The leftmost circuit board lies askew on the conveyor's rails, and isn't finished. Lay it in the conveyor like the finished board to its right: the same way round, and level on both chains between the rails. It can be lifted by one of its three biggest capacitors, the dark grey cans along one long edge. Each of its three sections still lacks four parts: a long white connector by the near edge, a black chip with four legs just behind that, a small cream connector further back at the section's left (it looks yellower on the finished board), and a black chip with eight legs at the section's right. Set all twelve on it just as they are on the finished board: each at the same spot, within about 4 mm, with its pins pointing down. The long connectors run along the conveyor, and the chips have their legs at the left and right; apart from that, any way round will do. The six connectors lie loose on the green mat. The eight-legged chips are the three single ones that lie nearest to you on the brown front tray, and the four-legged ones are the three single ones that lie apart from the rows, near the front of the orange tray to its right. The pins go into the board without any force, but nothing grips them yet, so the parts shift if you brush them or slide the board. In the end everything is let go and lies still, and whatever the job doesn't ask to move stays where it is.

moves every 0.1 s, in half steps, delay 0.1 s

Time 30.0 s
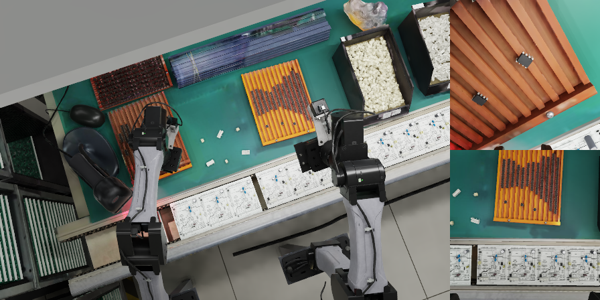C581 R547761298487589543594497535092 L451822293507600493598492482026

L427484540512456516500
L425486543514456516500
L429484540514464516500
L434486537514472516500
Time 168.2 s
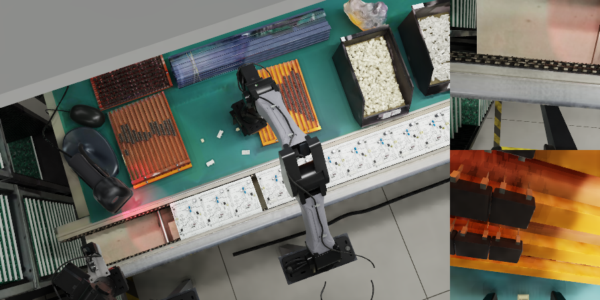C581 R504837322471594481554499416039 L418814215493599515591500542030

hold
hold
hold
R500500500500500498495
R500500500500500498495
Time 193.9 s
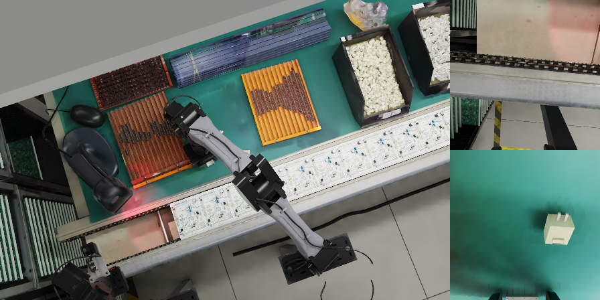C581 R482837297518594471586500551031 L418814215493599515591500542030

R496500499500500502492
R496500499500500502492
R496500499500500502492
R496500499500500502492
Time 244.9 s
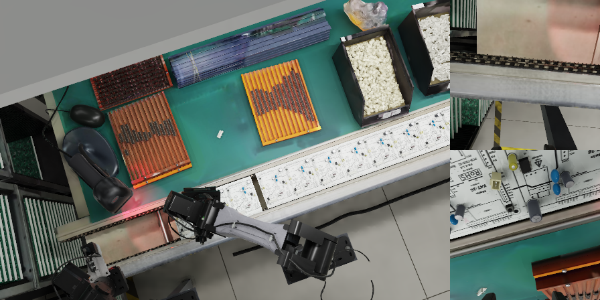C581 R474823274485589543401486494041 L417814215493599515591500542030

R511486532480552527500
R501488508478586541500
R498488498476620553500
R498486500475640561500
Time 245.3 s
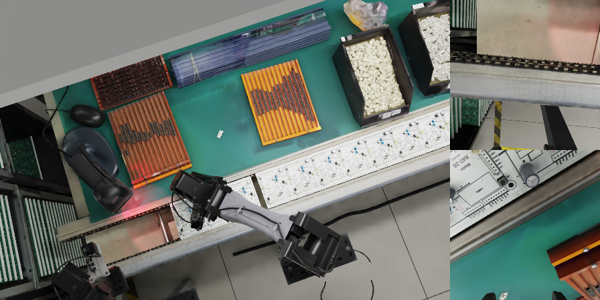C581 R476823280485591538406476522041 L417814215493599515591500542030

R500486502475652563500
R499486504472658565500
R497486504472660567500
R497484506474662567500
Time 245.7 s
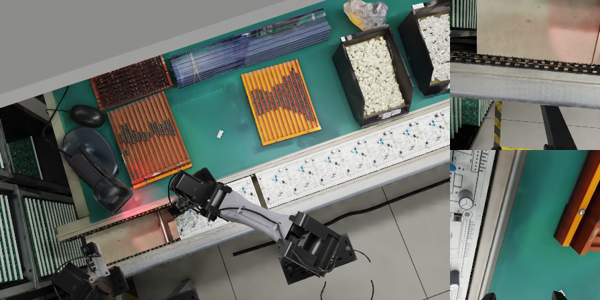C581 R476823280486592537450462578041 L417814215493599515591500542030

R505484533475622547500
R515486563476584529500
R516486567482550515500
R525488575480536509500
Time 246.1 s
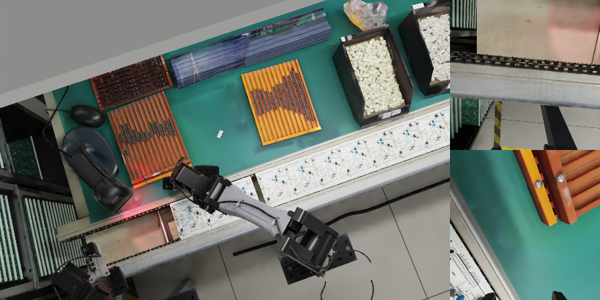C581 R477823285488594532507469595041 L417814215493599515591500542030

R524488568477528505500
R525490575473526504500
R530492581473526502500
R535496576472526500500
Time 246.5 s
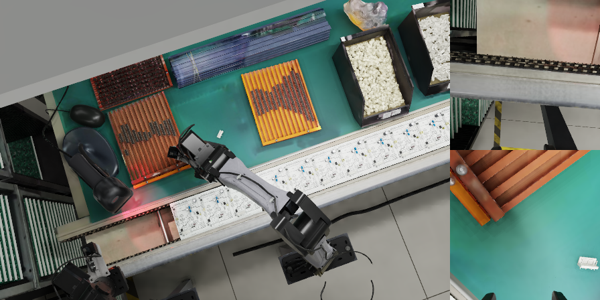C581 R480823299490597523523480595041 L417814215493599515591500542030

R535498566472522498500
R533506553474518496500
R531510539477516495500
R526510526481514495500
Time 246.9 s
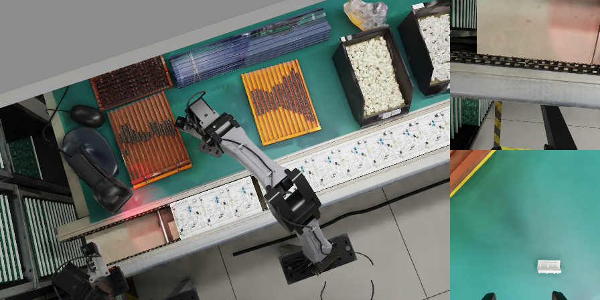C581 R484825313492599512535491593041 L417814215493599515591500542030

R522506517484510496500
R518504513490508499500
R515504510492506499500
R513506508496504499500
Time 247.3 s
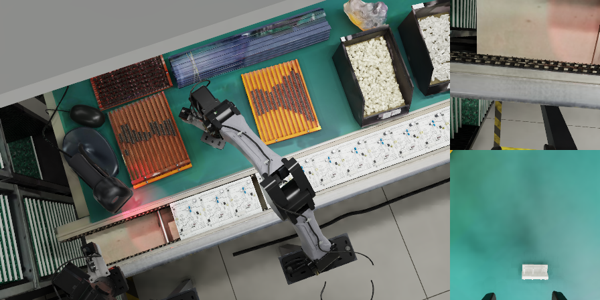C581 R486828316494600505539497592041 L417814215493599515591500542030

R511506510
R511506510498504500500
R510506512
R508508513
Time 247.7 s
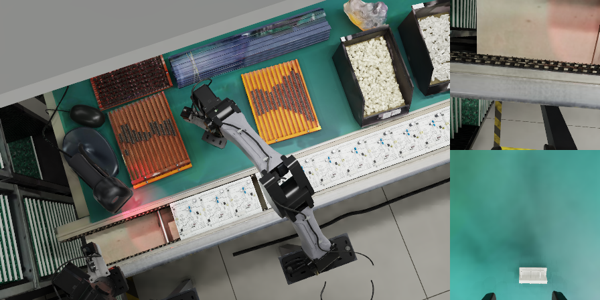C581 R487831317495600503540499592041 L417814215493599515591500542030

R506502515
R504494513
R502490514
R502488514
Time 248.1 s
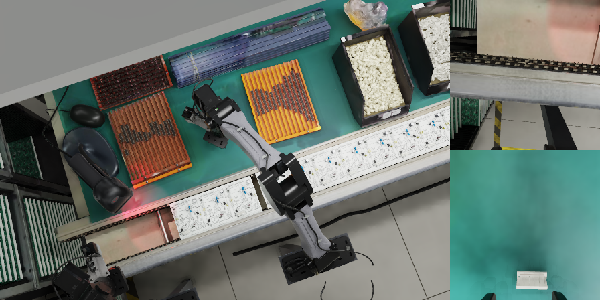C581 R488833317496600501541500591041 L417814215493599515591500542030

R502488514
R502488514
R500488512
R499490510
R497492506
R497492504
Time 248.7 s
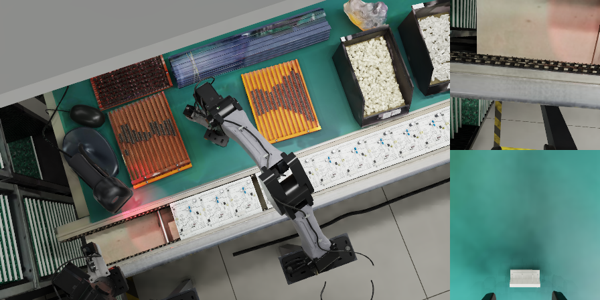C581 R489832318496600502542500591041 L417814215493599515591500542030

R498494502
R498494502
R498494502
R500494502
R500494502
R498494500
R500494500
R500496500
R500496500
R500496500
R500496500
R500504500
R500512500
R500516498500498500500
R503522496
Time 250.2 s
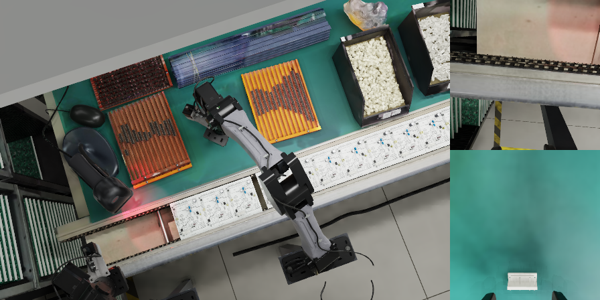C581 R488832319495600504541499591041 L417814215493599515591500542030

R505528493
R508532489
R508534487495500495500
R508534487495500495500
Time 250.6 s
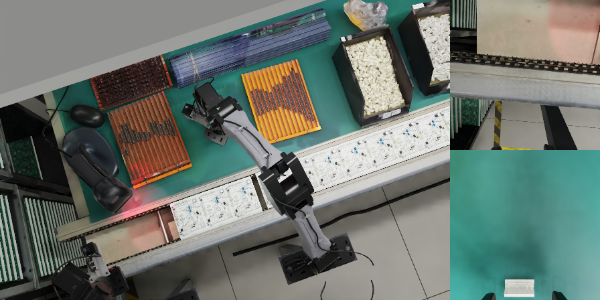C581 R487833320494600505541498591041 L417814215493599515591500542030

R508532489495500495500
R510532487495500495500
R510530485493500495500
R511530483493500495500
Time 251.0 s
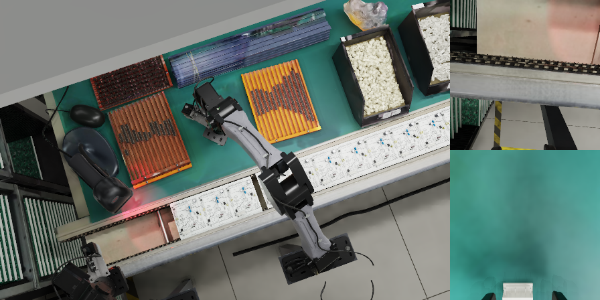C581 R487833320493600506541498591041 L417814215493599515591500542030

R510528485493500495500
R510528485493500495500
R510526487493500495500
R508522489495500495500
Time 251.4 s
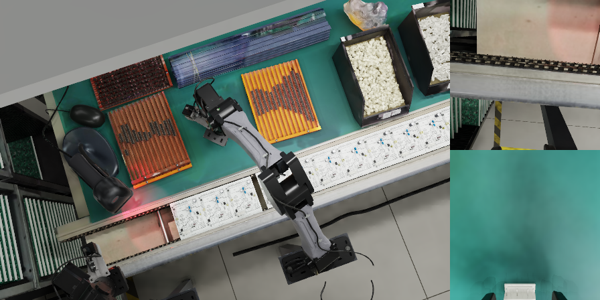C581 R488834319494600505541498591041 L417814215493599515591500542030

R505518493
R505516495
R503512496
R500508498
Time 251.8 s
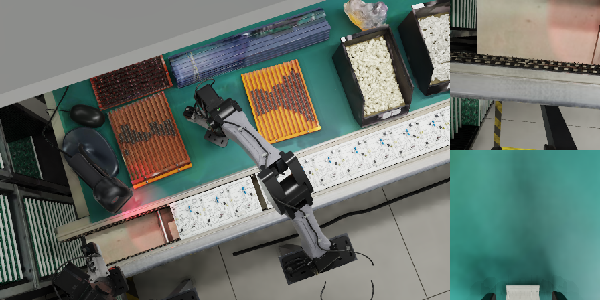C581 R488836318495600503541499591041 L417814215493599515591500542030

hold
hold
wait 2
R500500500500500500495
R500500500500500500495
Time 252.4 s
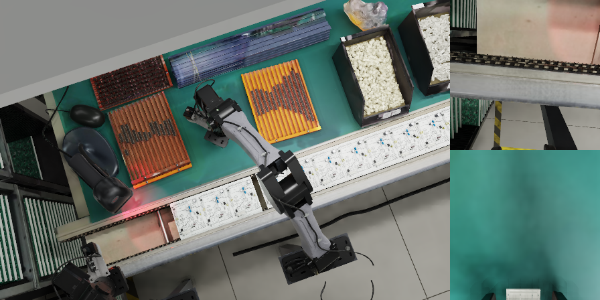C581 R488837318495600503541499591040 L417814215493599515591500542030

R500500500500500500492
R500500500500500500492
R500500500500500500492
R500500500500500500492
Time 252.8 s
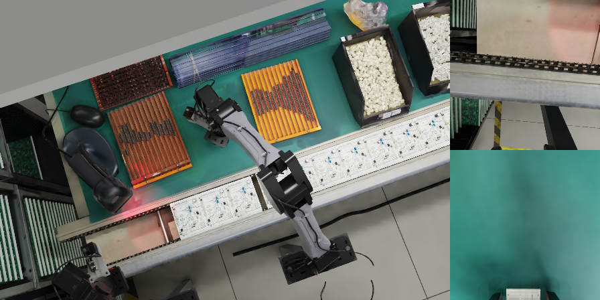C581 R488837318495600503541499591030 L417814215493599515591500542030

R500500500500500500492
R500500500500500500492
R500500500500500500492
R500500500500500500492
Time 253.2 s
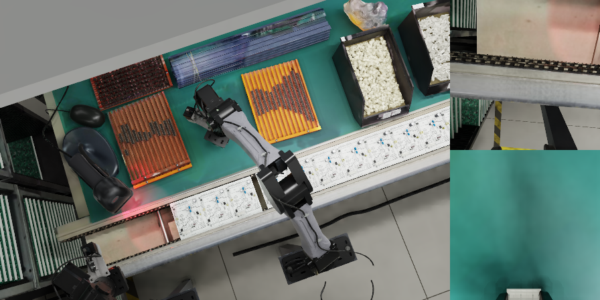C581 R488837318495600503541499591023 L417814215493599515591500542030

R500500500500500500495
R500500500500500500506
R500450502
R497402504
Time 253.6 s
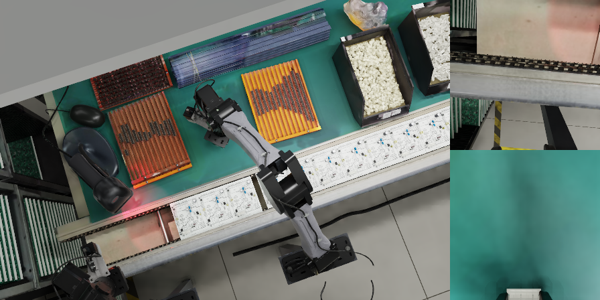C581 R488837318495600503541499591023 L417814215493599515591500542030

R497388492501508496500
R500394476501518492500
R513454455496528483500
R512486449497534479500
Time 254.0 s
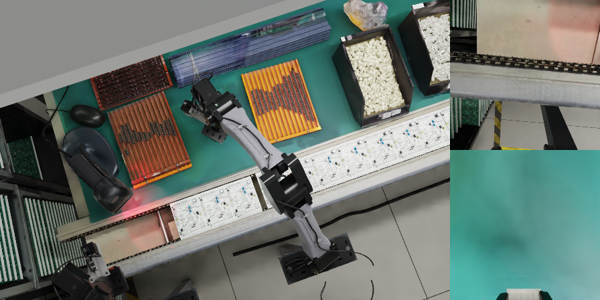C581 R488828319497600503544499590023 L417814215493599515591500542030

R507488467502528486500
R509484477503568492500
R512476490504608499500
R509472495508642501500
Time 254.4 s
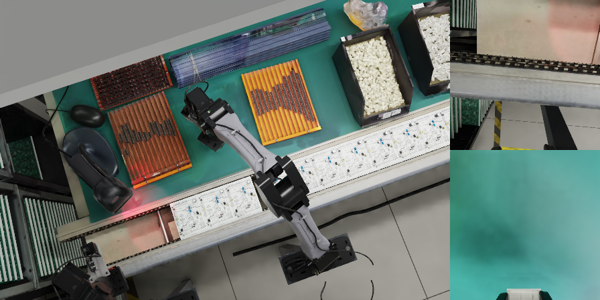C581 R488830314503600501561497579023 L417814215493599515591500542030

R509472495508658503500
R507472495508666503500
R507472495507672505500
R507472495507674505500
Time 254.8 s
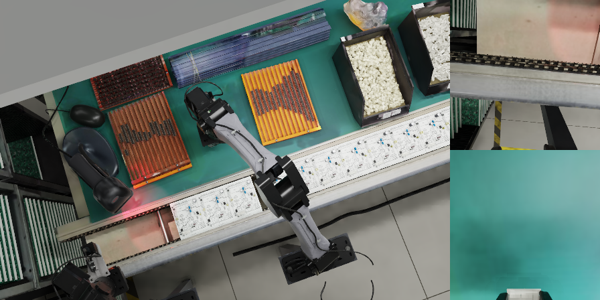C581 R488830314503600500598497520023 L417814215493599515591500542030

R507472495507674505500
R507472495507674505500
R507472495507676505500
R507488491506632501500
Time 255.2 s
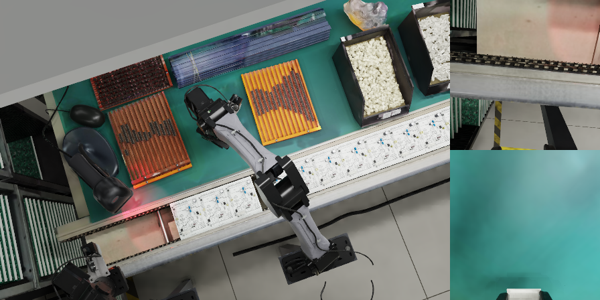C581 R489830314502600500582498443023 L417814215493599515591500542030

R508500489506588499500
R508508487505550495500
R503508490507530495500
R498502498508518497500
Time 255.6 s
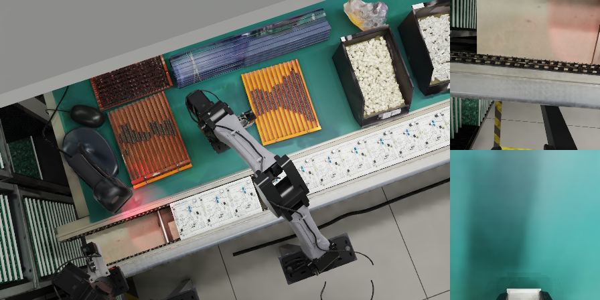C581 R490833312503600499550497413023 L417814215493599515591500542030

R498504498508512497500
R500502500507508497500
R502502502507506497500
R502502502507504497500
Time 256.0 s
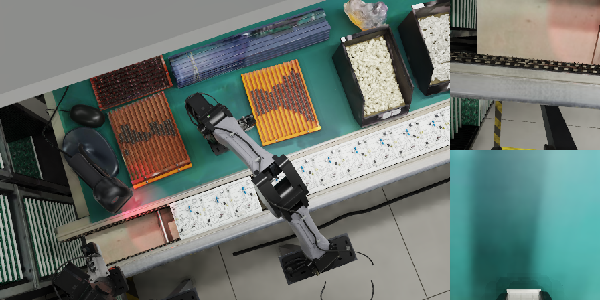C581 R490836311503600500546498411023 L417814215493599515591500542030

R502506498505502497500
R504502499503502494500
R502498498503502494500
R502498498503502496500
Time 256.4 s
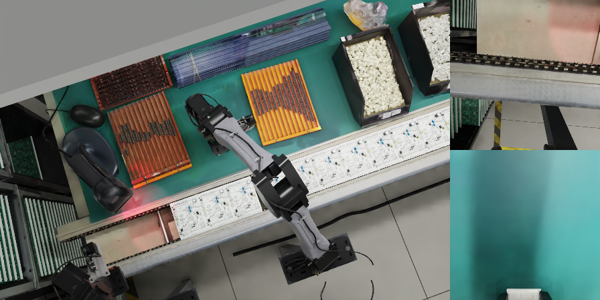C581 R490837312503600501545499411023 L417814215493599515591500542030

R502498498503502496500
R502498498503502494500
R502498498503502494500
hold
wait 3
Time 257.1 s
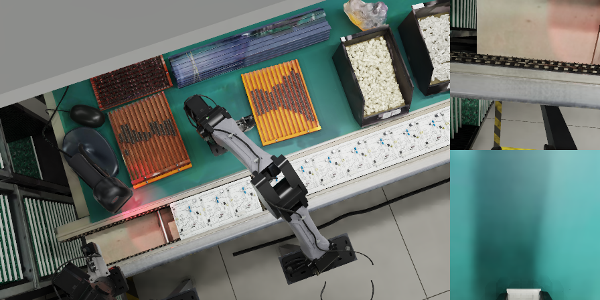C581 R490837312505600502545500411023 L417814215493599515591500542030

hold
hold
hold
R502498498500500500514
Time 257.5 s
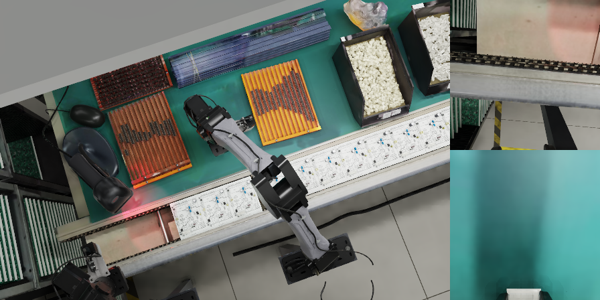C581 R490837312505600502544500410023 L417814215493599515591500542030

R502498498500500500511
R502498498500500500507
hold
hold
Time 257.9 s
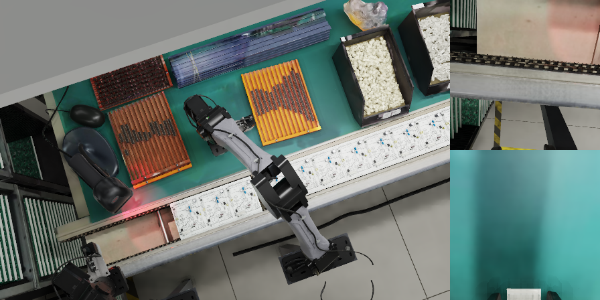C581 R490837312505600502544500410034 L417814215493599515591500542030

hold
R500448500
R500400502
R501384504494496513500
R505388507490492525500
R513428494483486536522
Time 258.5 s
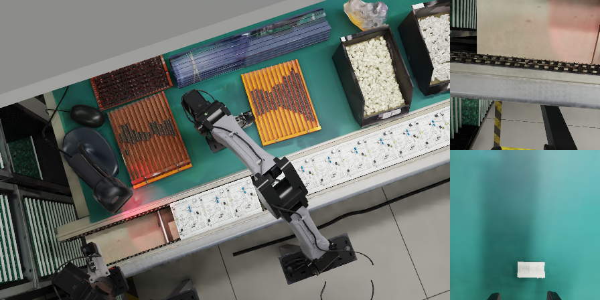C581 R489828312504600501545499411034 L417814215493599515591500542030

R514448498481484548522
R508462503482482556512
R495472503485478560500
R480482509488476567500
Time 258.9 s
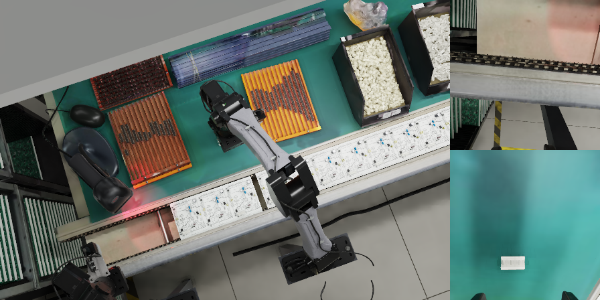C581 R494826311490599488548494412055 L417814215493599515591500542030

R476486511492476570500
R474476514513436565500
R473466516536398558500
R471462516557368555500
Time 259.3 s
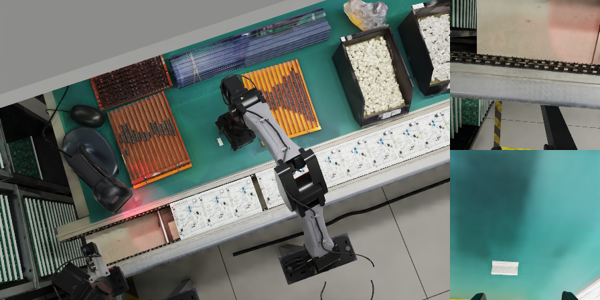C581 R495829311470593478561501421055 L417814215493599515591500542030

R476464515563352552500
R480466513568346548500
R482464513572342549500
R484464516572342549500
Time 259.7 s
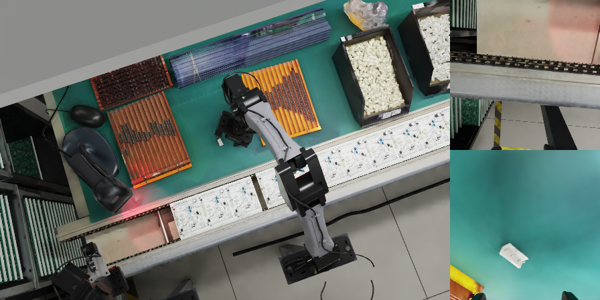C581 R494829311468592477594527478055 L417814215493599515591500542030

R484464516572340549500
R482464515574340549500
R482464513574338549500
R484464514574338549500
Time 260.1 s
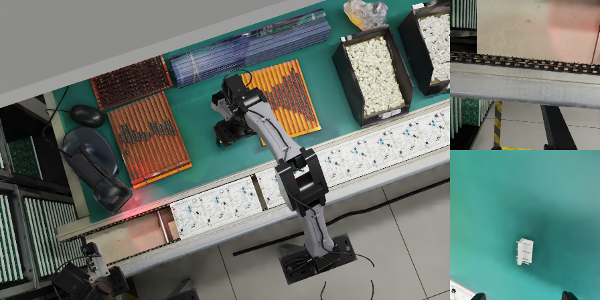C581 R493829311469592477575539554055 L417814215493599515591500542030

R484464514574338549500
R484464516574338549500
R484462516574340549500
R484472516556380557500
